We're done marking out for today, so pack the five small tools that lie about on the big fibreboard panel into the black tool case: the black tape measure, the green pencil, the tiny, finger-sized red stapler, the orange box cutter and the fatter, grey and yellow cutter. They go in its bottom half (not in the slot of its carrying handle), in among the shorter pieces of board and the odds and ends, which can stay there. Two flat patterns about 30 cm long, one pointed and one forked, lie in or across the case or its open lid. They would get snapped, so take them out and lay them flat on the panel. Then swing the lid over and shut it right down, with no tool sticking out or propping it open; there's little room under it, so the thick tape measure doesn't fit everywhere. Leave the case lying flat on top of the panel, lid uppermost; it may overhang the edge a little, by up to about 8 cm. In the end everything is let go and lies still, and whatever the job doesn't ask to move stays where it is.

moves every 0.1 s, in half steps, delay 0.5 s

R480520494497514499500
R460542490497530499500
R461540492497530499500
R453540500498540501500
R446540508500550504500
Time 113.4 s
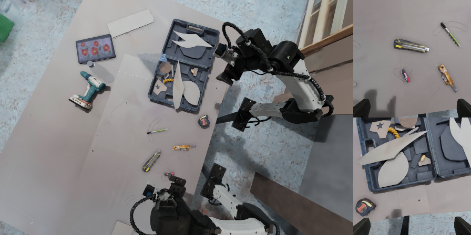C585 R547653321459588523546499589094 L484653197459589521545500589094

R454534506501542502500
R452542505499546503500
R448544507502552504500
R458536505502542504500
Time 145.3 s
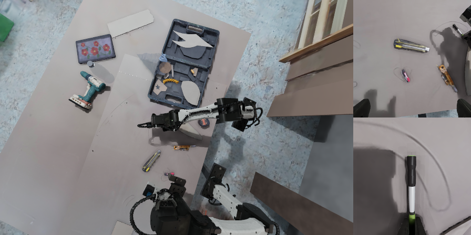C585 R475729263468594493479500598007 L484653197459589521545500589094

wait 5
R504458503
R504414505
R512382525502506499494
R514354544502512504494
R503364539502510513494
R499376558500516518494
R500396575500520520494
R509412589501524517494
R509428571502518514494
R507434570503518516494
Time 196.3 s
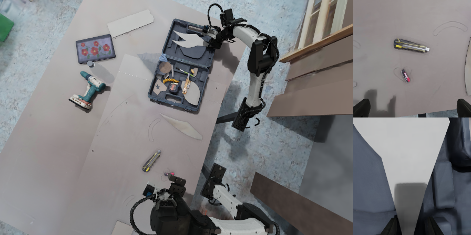C585 R551726394458590514537503593029 L484653197459589521545500589094

R502498499500500500494
R502498499500500500494
R502498499500500500504
hold
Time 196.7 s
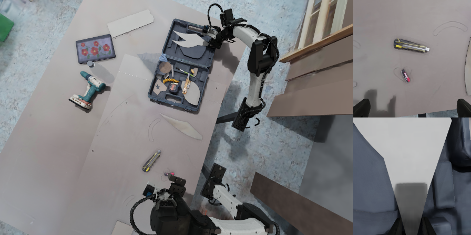C585 R551726394458590514537503593023 L484653197459589521545500589094

hold
R503466496
R504434494
R499400489
R497366484
R488338479507500501500
R483328473508500503500
R486370476507500501500
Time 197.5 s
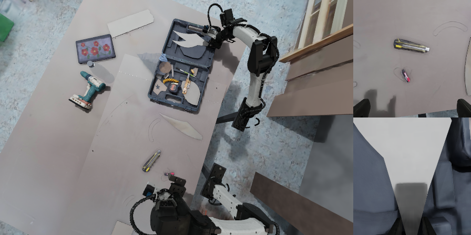C585 R551726393459590513537504593023 L484653197459589521545500589094

R495420480
R505460487
R506472493
R504472498
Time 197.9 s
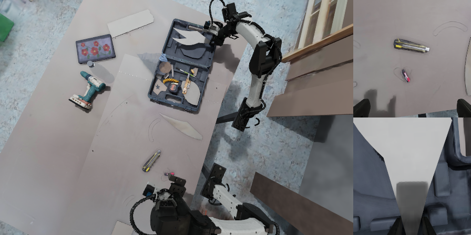C585 R550710391458590513536504593023 L484653197459589521545500589094

R503470501
R502470504
R501470506506502499500
R499472507507500501500
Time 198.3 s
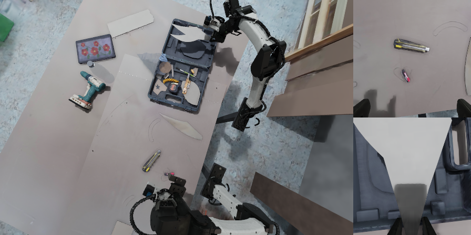C585 R548704389458590512536504593023 L484653197459589521545500589094

R498484505
R501496502
R500506500
R500506500
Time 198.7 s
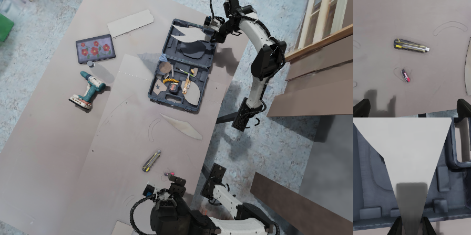C585 R549703388459590512537505593023 L484653197459589521545500589094

R500506500
R500506500
R500506500
R500506500
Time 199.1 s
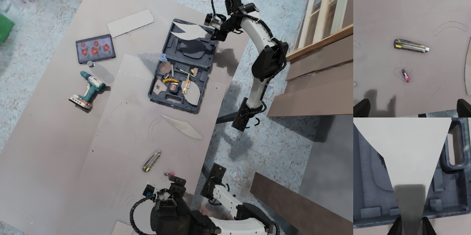C585 R549699389458590514537502593023 L484653197459589521545500589094

R500506500
R500506500
R500506500
R500506500
R500506500
R500506500
R500506500
R500506500
R482508475
R465508450
R450510428
R458490454505504502500
R458474467513508505500
R459474469514510507500
R455482453512510506500
R460484468510508506500
R459484469510510506500
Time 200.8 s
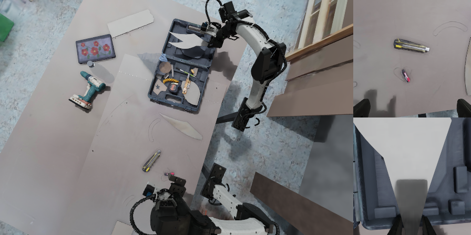C585 R544704378461592507533507594023 L484653197459589521545500589094

R458486467512512506500
R451488452510512506500
R457484465510508506500
R457482470511510508500
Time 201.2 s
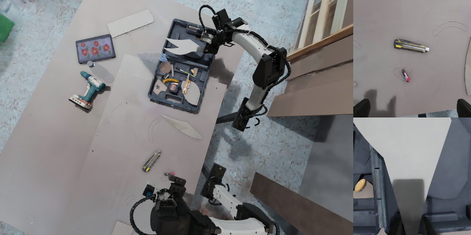C585 R536703368461592508532506594023 L484653197459589521545500589094

R458484467511512508500
R453488452510512506500
R459484464510510506500
R458482467511510508500
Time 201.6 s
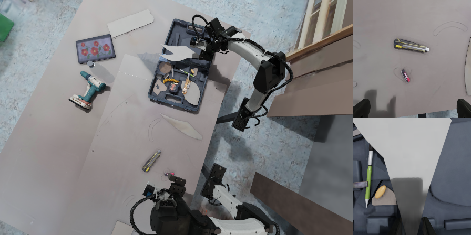C585 R529704358461592508532505595023 L484653197459589521545500589094

R458484467511512508500
R452488454509512509500
R457486465509510509500
R456484468509512509500
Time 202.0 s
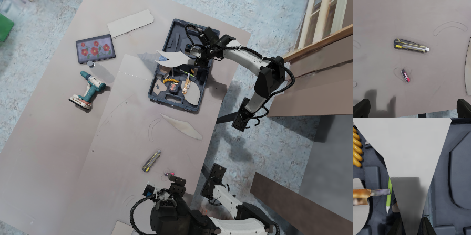C585 R524705351462592509532505594023 L484653197459589521545500589094

R456484468509514509500
R447486454509512509500
R459486464509510509500
R458486467507512510500
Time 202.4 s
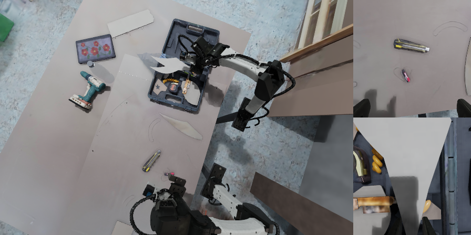C585 R516705340462592509531504595023 L484653197459589521545500589094

R458488467509514509500
R447488454509514509500
R454488464507512510500
R451490468507512510500
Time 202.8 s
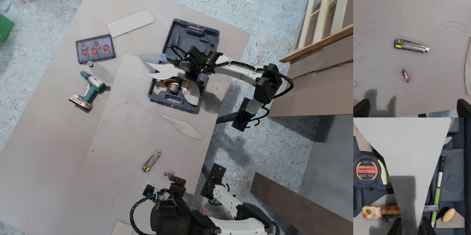C585 R509706331462592509531503595023 L484653197459589521545500589094

R446492470507514510500
R435492462508514512500
R442494470507512510500
R442500470504512509500
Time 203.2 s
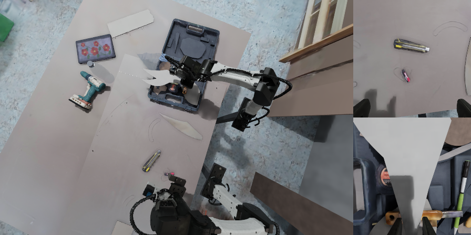C585 R504706323463592510532502595023 L484653197459589521545500589094

R440502471506514508500
R432504459506514508500
R446504466505512506500
R448504465505512506500
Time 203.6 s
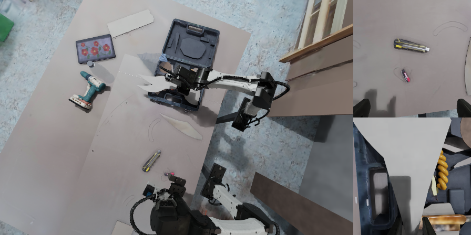C585 R498705312461592511532502595023 L484653197459589521545500589094

R447504468504514505500
R438506454504514505500
R456508463504512503500
R462512463503512501500
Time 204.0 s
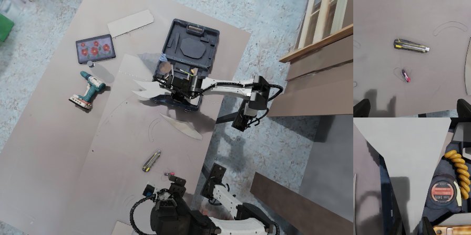C585 R490705303460591512532501595023 L484653197459589521545500589094

R460514463504514498500
R447514454504514500500
R460514463504510500500
R464518462504510498500
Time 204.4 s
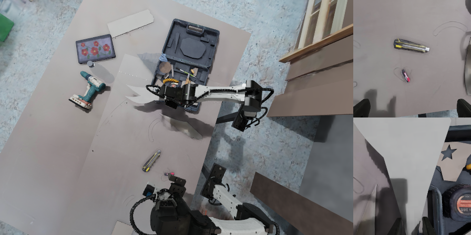C585 R481705294458590513532502595023 L484653197459589521545500589094

R462520463504512498500
R449522453504514498500
R465524464505512497500
R473544471505512497500
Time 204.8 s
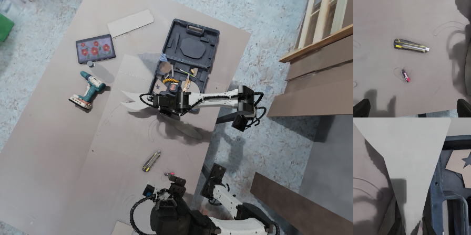C585 R474705285458590513533502595023 L484653197459589521545500589094

R477564480505512496500
R469574481505512497500
R471564485504510500500
R479556492505510502500
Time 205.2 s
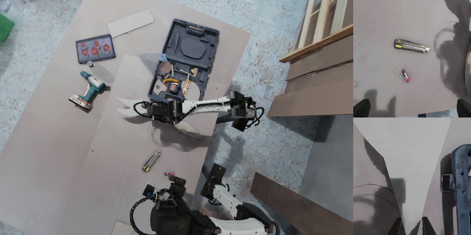C585 R467706276457590513533502594023 L484653197459589521545500589094

R479544503505510506500
R477542511504510509500
R479546512504510509500
R484552512505510506500
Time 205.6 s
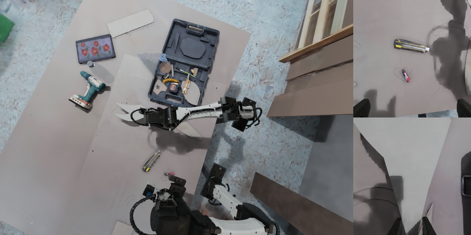C585 R465716271462591514534500594023 L484653197459589521545500589094

R488554512504508505500
R488550512504508505500
R488546512504508505500
R487544510504508505500
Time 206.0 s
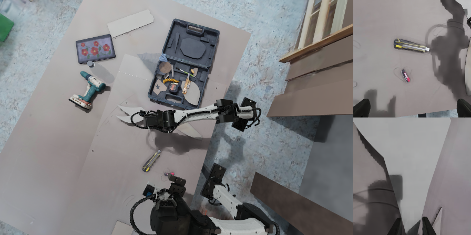C585 R464718270461591514534501594023 L484653197459589521545500589094

R488540512504508505500
R491540513504508505500
R491538513504508505500
R491536513504508505500
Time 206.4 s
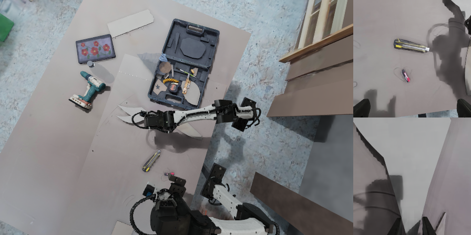C585 R464722270461591514535501594023 L484653197459589521545500589094

R490532511504508505500
R493530512505508502500
R493530512505508502500
R493532512505508502500
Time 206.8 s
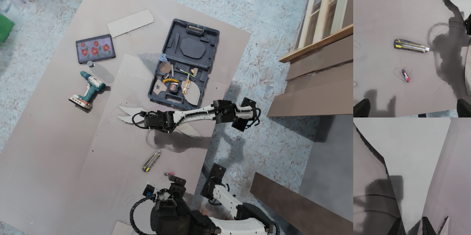C585 R464724270461591514535501594023 L484653197459589521545500589094

R493528512505508502500
R494522510504508503500
R497514508504506503500
R497504504
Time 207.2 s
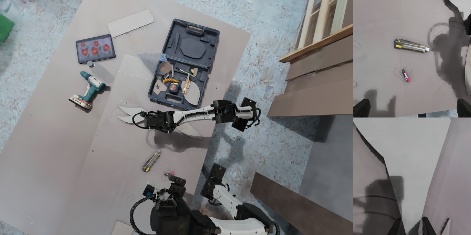C585 R464724270460591514535501594023 L484653197459589521545500589094

hold
hold
hold
hold
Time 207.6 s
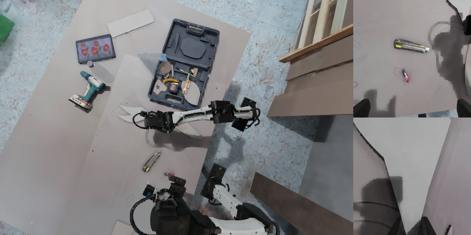C585 R463728271460590517538499593023 L484653197459589521545500589094

hold
R502500499499498498514 L506528495502494504460
R502500499499498498514 L514558491503486505460
R502500499499498498510 L519572489504482509470
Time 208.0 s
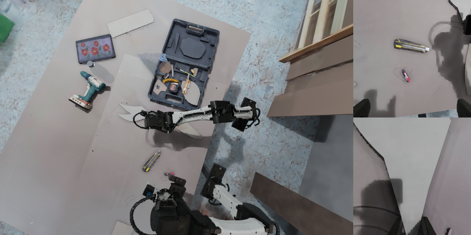C585 R463728272460590518539499592023 L484653197459589521545500589094

L509564487506476517490
L499558489507474523495
L493558490505474524500
R502472499 L492558488505474524500
R502444499 L490560487506472526500
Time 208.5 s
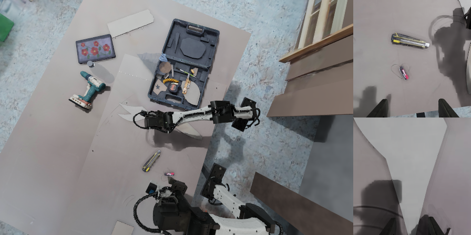C585 R463728272460590518539499592036 L489663196462590520542497591050

R502424499 L491558486505472524500
R512412512 L491558486505472524500
R528410527498498501500 L490558485503472525500
R538406537 L490556485503472525500
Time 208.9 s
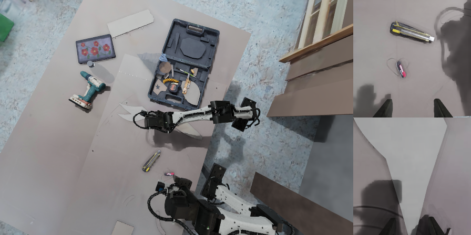C585 R463728272460590518539499592037 L493676194456588517533498594045

R545408554498498505500 L492554484503472525500
R549418574497498508500 L490552485503472525500
R555440587498498510500 L492554484503470525500
R531450565497496512500 L487534486504476522500
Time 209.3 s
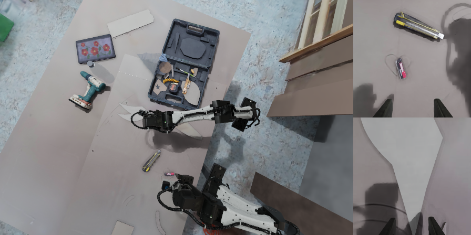C585 R462723272460590518538499592037 L496688192450586514524498597045

R523450558495494518500 L486532485504474522500
R520448557494492520500 L488536484504474522500
R531448565494492520500 L497554484502472523500
R517444558497492521500 L495540485502476519500
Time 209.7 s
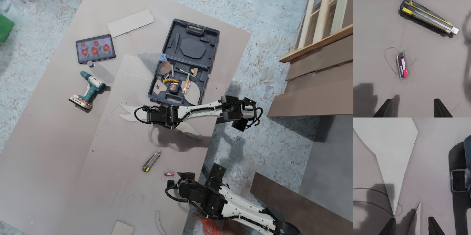C585 R472716281463591519539496592037 L499703190444582508513500599045

R515444559498492523500 L485510487502480519500
R519448558498490523500 L476486491504484518500
R529452566497490521500 L480484494503490516500
R519450558499492521500 L484488494502492513500
